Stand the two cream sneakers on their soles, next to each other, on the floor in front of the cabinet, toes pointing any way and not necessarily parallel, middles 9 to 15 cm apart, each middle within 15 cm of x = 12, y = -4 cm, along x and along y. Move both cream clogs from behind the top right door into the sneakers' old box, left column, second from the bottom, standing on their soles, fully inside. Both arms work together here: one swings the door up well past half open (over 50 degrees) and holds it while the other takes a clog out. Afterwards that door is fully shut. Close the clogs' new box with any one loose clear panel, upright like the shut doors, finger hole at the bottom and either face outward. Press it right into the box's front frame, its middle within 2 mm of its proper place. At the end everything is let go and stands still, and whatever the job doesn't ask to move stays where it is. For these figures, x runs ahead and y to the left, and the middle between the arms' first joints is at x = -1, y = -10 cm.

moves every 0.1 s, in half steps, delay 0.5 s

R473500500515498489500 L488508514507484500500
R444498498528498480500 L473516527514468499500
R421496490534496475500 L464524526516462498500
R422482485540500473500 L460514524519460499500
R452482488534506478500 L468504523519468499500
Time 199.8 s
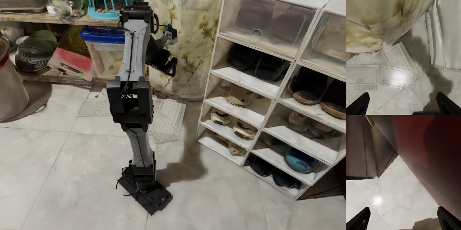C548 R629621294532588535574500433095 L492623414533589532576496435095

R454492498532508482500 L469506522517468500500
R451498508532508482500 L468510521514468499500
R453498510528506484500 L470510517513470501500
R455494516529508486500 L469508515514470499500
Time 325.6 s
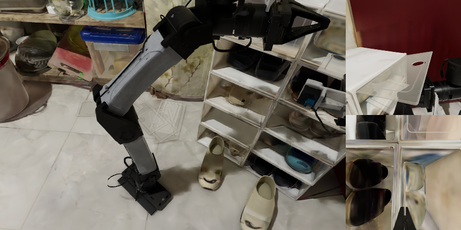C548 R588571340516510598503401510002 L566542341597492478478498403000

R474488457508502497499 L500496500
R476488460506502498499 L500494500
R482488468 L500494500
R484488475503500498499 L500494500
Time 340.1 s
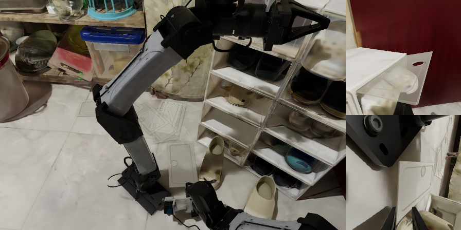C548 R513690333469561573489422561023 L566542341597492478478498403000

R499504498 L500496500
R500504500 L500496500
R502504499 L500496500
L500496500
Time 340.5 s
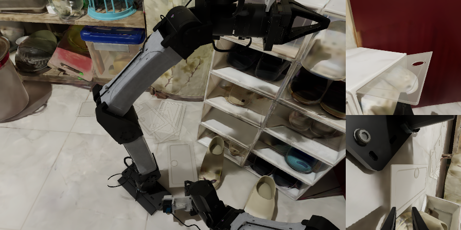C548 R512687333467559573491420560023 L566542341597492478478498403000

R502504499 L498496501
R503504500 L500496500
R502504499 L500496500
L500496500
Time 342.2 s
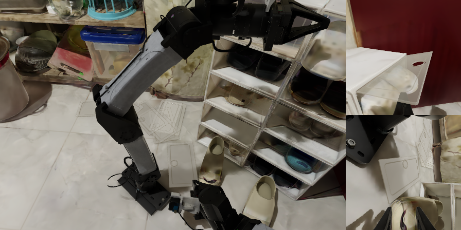C548 R517677327468553578516421560036 L566542341597492478478498403000

R518498504503538538505 L499496498
R520504503503540535508 L497494500
R521508502503540535505 L500496500
R524512502500540534508 L500496500
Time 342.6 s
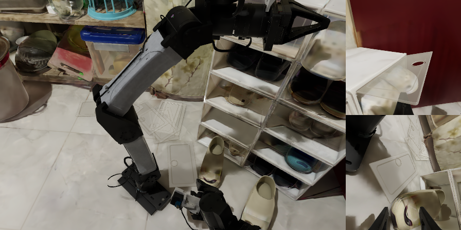C548 R519675327472547584539426554046 L566542341597492478478498403000

R527512503500540534505 L500496500
R527510503500540534508 L500496500
R526512501502540533505 L499496498
R524514500502540533508 L500496500
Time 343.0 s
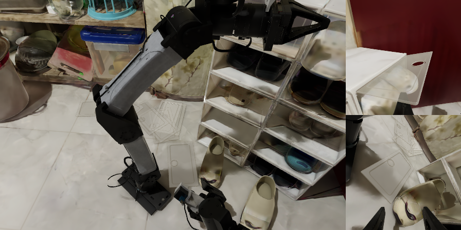C548 R520673327478541588560434546055 L566542341597492478478498403000

R524514500502540533505 L500496500
R524512500502540533508 L500496500
R526510501502540533505 L499496498
R526510501501540532508 L500496500
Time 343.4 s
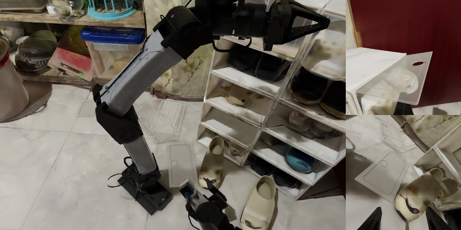C548 R522673327485538591577447534064 L566542341597492478478498403000

R523510501501540532506 L500496500
R521508502499540530508 L500496500
R522510499499540530505 L500496500
R523512498500540527508 L499496498
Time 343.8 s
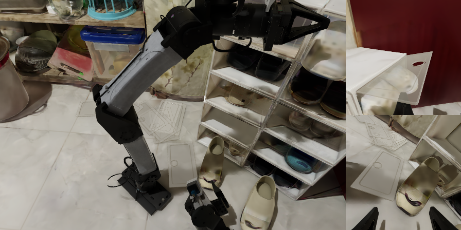C548 R524674326494536593590461521074 L566542341597492478478498403000

R525514497500540527505 L497494500
R519512499500536524508 L500496500
R514506502501532522505 L498496501
R511504502501524512500 L500496500
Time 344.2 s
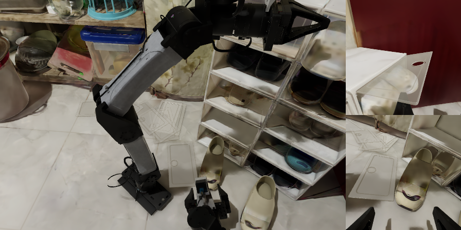C548 R526674325502536593598479506083 L566542341597492478478498403000

R511506502501516502500 L500496500
R513510501501512494500 L498494501
R511510502500508493500 L498496501
R508510501500508490500 L500496500
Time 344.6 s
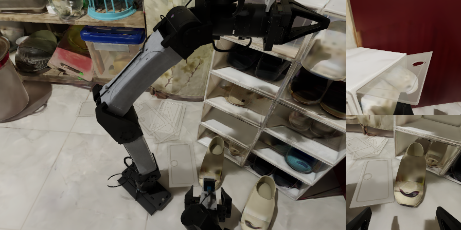C548 R528673325511537592599496490093 L566542341597492478478498403000

R508510501500506490500 L500496500
R507508503501506492500 L498496501
R504502502501504494500 L500496500
L500494500
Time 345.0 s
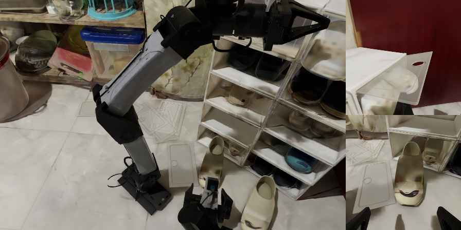C548 R528673325513537592599503485094 L566542341597492478478498403000

R498496501 L500494500
L500496500
L500496500
L500496500
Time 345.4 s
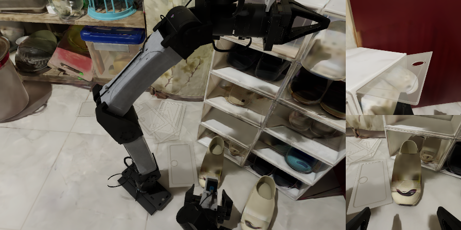C548 R529675325517537591598499482094 L566542341597492478478498403000

L500496500
R498518518508498504500 L500496500
R497534540516498508500 L500496500
R506560545514498505500 L500496500
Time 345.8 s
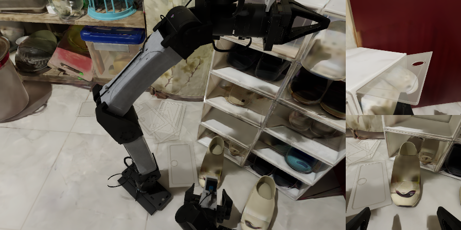C548 R529674325518536591598499481094 L566542341597492478478498403000

R517572544510500500500 L500496500
R516546533507498503500 L500494500
R509524530505496504500 L500496500
R507512530502494503500 L500496500
R509514536 L500496500
R508518539 L498494501
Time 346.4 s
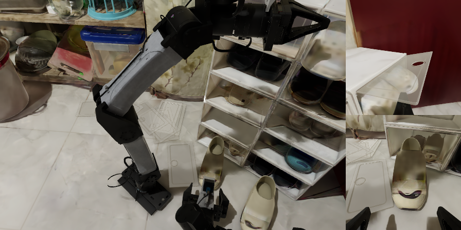C548 R529682329518533593598499481094 L566542341597492478478498403000

R506514543498496501500 L500496500
R503508545 L500494500
R499502533 L499496498
R498502518 L498494501
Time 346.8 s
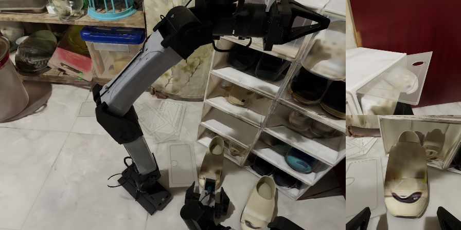C548 R531687333520531593598499480094 L566542341597492478478498403000

R497502510 L500496500
R495500506 L500496500
R496500508501496504491 L499494498
R497500507500496503491 L498496501
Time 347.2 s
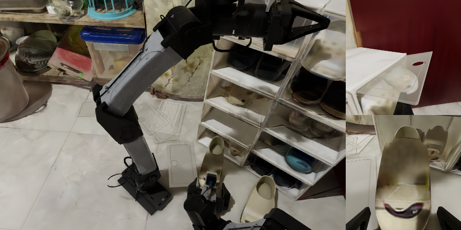C548 R534690339521532592598497479094 L566542341597492478478498403000

R497500507500498503482 L500494500
R499500506500498503482 L499496498
R500500503501500502482 L499494498
R498500501501500502482 L500496500
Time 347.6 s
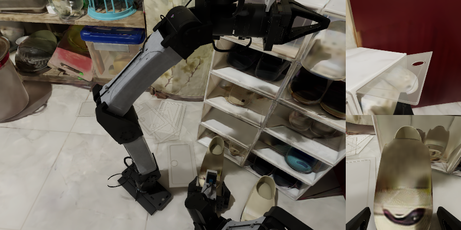C548 R534690340520532593598498480092 L566542341597492478478498403000

R498500501501500502491 L499496498
R500500503501500502491 L499496498
R496494491501500502491 L499496498
R492490479 L497494500
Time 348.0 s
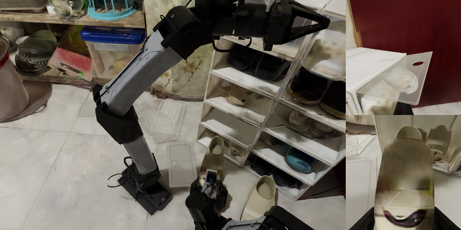C548 R533690340519532593598498480077 L566542341597492478478498403000

R491486470 L498494501
R493482466 L500496500
R493480460 L500496500
R493480463 L498496501
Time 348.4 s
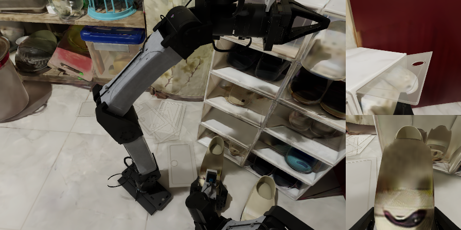C548 R533690340519532593598498481077 L566542341597492478478498403000

R495478466 L499496498
R497476468 L500496500
R497472465 L500496500
R499470464 L500496500
R499470468 L500496500
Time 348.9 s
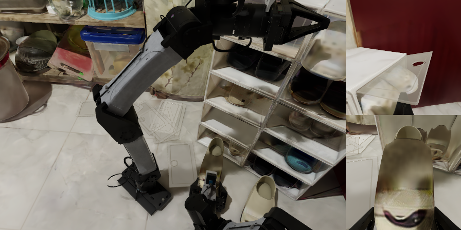C548 R533690339518532593598499481077 L566542341597492478478498403000

R502470476 L500496500
R504470482 L500496500
R505470484504504499490 L500496500
R505470484504504499490 L498494501
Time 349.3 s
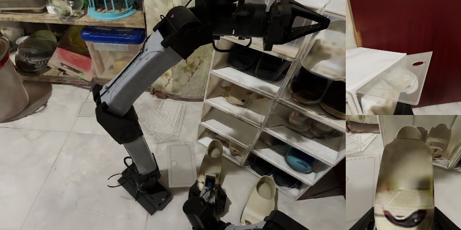C548 R531690336518533593598499482077 L566542341597492478478498403000

R506470488504506499490 L500496500
R506472498507506503490 L500496500
R506476505507506503490 L499494498
R506482505507506503490 L500496500
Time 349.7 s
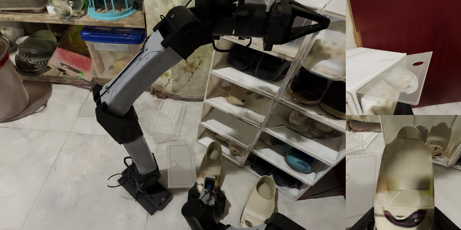C548 R531690334517534592598498482077 L566542341597492478478498403000

R504488505505504504490 L500496500
R502492506 L499494498
R499494506 L499496498
R498494504 L500496500
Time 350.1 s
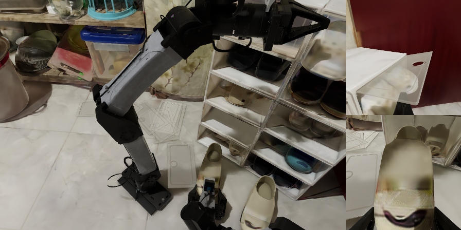C548 R531688332517535592598497483077 L566542341597492478478498403000

R497494502 L500494500
R497496502 L499496498
R497498502 L500496500
L500496500
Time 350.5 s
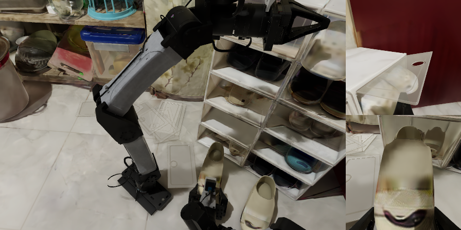C548 R532687332519533592598497481077 L566542341597492478478498403000

L499496498
L497494500
R506484481503502498490 L500496500
R513464461506504498490 L499496498
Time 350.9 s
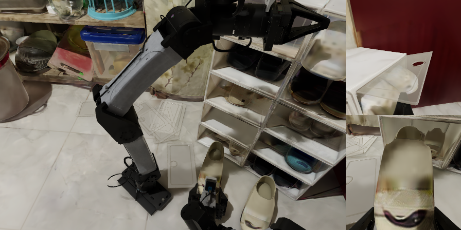C548 R531687332519532593598498481077 L566542341597492478478498403000

R526464437505506496490 L500496500
R527472418503506498490 L498496501
R534496411498506497490 L500496500
R542518408493506493490 L500496500
R542526425490508490490 L500496500
R544524424492508489490 L500496500
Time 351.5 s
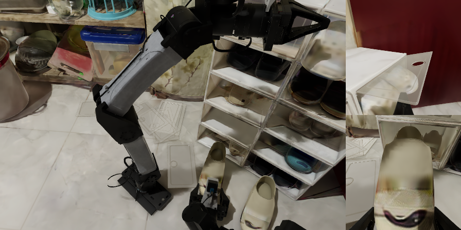C548 R532683330519531593598500480077 L566542341597492478478498403000

R542520425492506489490 L500496500
R543518430493506487490 L500496500
R536522437493504487490 L500496500
R533526447493504487490 L500496500
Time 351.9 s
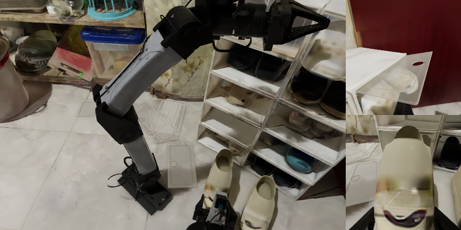C548 R535679317518529594598503480077 L566542341597492478478498403000

R531528458495504486490 L500496500
R527532473494504485490 L500496500
R524532485495504486490 L500496500
R521534492494502485490 L500496500
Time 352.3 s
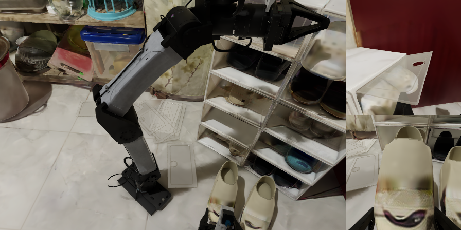C548 R537679307518532593598505480077 L566542341597492478478498403000

R520534493493502483490 L500494500
R521540492493502480490 L500496500
R521546492490502480490 L500496500
R521548492490500480490 L498494501
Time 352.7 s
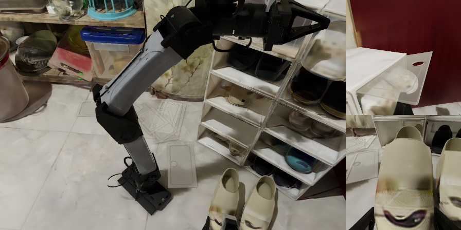C548 R537681302516534593598508480077 L566542341597492478478498403000

R521548492490500480490 L500496500
R519542492492500481490 L500496500
R520540490490500480490 L498494501
R520538490490500480490 L498494501
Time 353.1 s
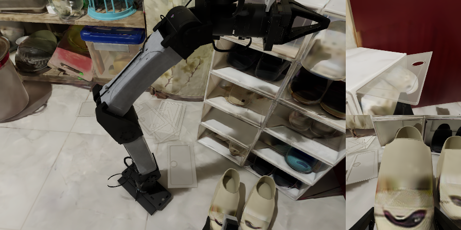C548 R538682302517534592597509479077 L566542341597492478478498403000

R520534490492500481518 L500496500
R520534490492500481518 L499496498
R520534490490500480514 L499494498
R520536490489498481500 L498496501
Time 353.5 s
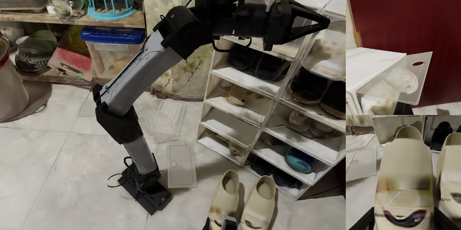C548 R538684302517535592597508479077 L566542341597492478478498403000

R516530491491498484500 L499496498
R511518492493498490500 L500496500
R506512495494498492500 L500496500
R505508496496498495500 L500496500
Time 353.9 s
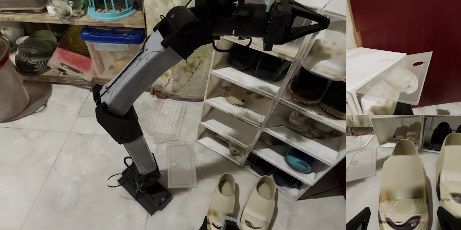C548 R538684302518534592597507478094 L566542341597492478478498403000

R503506498 L499496498
R502506496 L499496498
R503506498 L499496498
R502506499 L500496500
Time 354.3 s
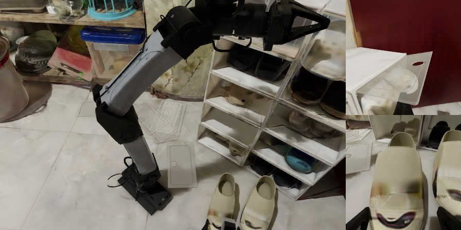C548 R540687301520535591598501478094 L566542341597492478478498403000

R502506499 L500496500
R502506499 L500496500
R500504497 L500496500
R502504499 L500496500
R502504499 L500494500
R502504499 L500496500
L498494501
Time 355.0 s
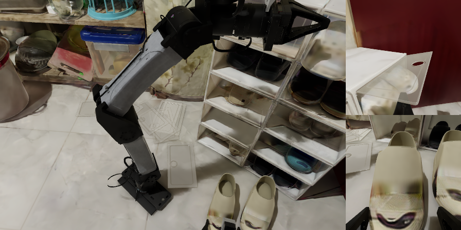C548 R540688301520535592598501479094 L566542341597492478478498403000

L500496500
R513472488496502491500 L500496500
R524444478493502483500 L500496500
R520410476494502482500 L500496500
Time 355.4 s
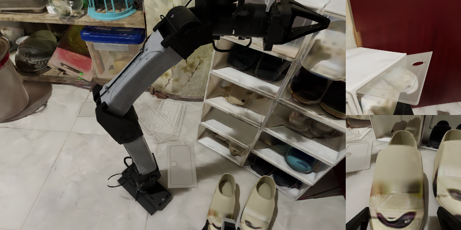C548 R540688301519536591598501479094 L566542341597492478478498403000

R504380482500500490500 L498494501
R490364497510496490500 L500496500
R491360504515490484500 L500496500
R501360509517484473500 L500494500
R505358514519480464500 L498494501
R507354517522480462500 L500496500
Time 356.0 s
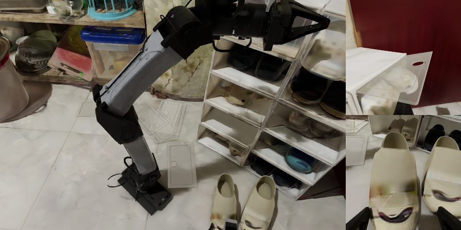C548 R543683298523539589597488480094 L566542341597492478478498403000

R515356517522480462500 L500496500
R519360516521482460500 L499496498
R523360515522482462500 L498496501
R523360515522482462500 L500494500
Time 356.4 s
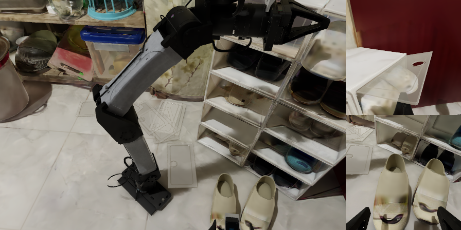C548 R543667297520537591597477487094 L566542341597492478478498403000

R525364514522482462500 L499494498
R522364514519482464500 L499496498
R519366513517480465500 L498494501
R519364516514480465500 L500496500
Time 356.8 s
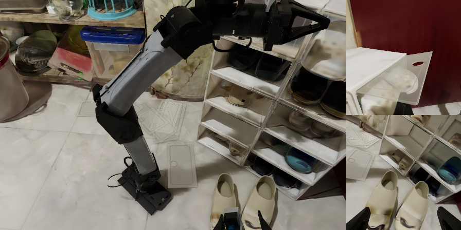C548 R545651298515529595590456499094 L566542341597492478478498403000

R518354519514480468500 L499496498
R518344522516482471500 L499494498
R521346522515482469500 L500496500
R525350524513484466494 L499496498
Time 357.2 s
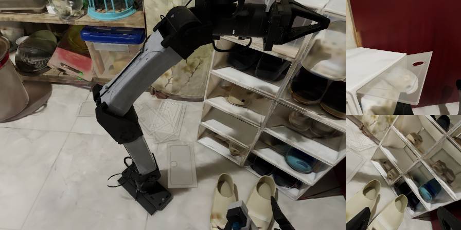C548 R550636300511521597575434505094 L566542341597492478478498403000

R526348526511486465494 L500496500
R527346527511488465493 L500496500
R526348528510488463500 L500496500
R526354528509490461494 L500496500
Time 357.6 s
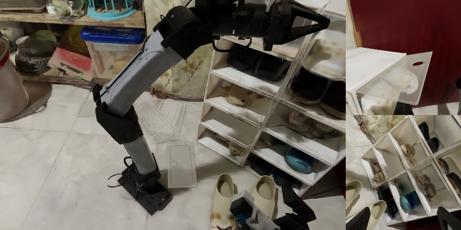C548 R554622303508517598557418510094 L566542341597492478478498403000

R527354527511490460500 L500496500
R528354524511488460495 L500496500
R530352525511488460500 L500496500
R535342524517494468495 L499496498
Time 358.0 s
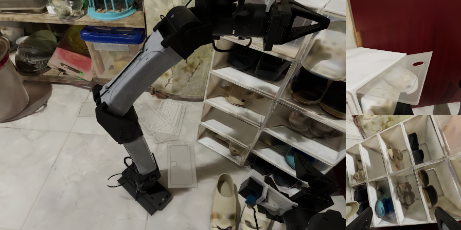C548 R559604309508516599537408512087 L566542341597492478478498403000

R540332521521498478500 L500496500
R529370506520498490500 L499496498
R517410493519496499500 L500496500
R509444481516496505500 L498494501
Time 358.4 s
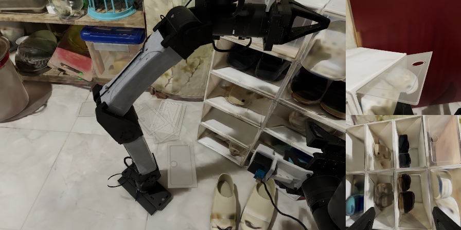C548 R563588316509516598512402514081 L566542341597492478478498403000

R507448483516496508500 L499496498
R510444483518498512500 L499496498
R510442483519498513500 L500496500
R510442483521500515500 L500496500
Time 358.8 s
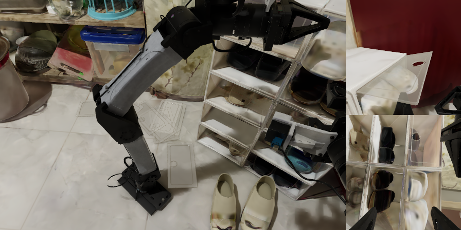C548 R568571322511512599497401513077 L566542341597492478478498403000

R511446485519500513500 L500496500
R511458487515500511500 L500496500
R507474493509500509500 L500496500
R502492499 L498496501
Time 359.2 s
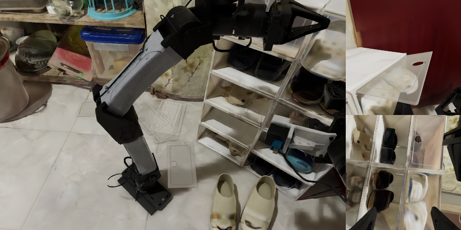C548 R568572322510513599493401514077 L566542341597492478478498403000

R498506504 L500496500
R496512505 L500496500
R496512505 L498494501
R496512505 L500496500
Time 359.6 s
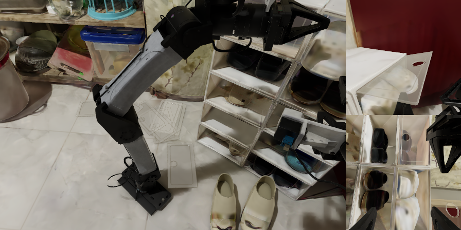C548 R569565320509506599499400506077 L566542341597492478478498403000

R496512505 L500494500
R496512505 L500496500
R496510505 L498494501
R496510505 L500496500
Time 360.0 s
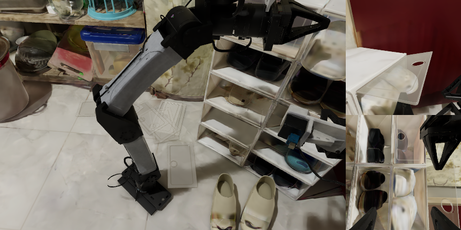C548 R570563319509504600500400504077 L566542341597492478478498403000

R498510504 L500496500
R498508501 L499494498
R500506500 L500496500
R500504500 L498494501
L499496498
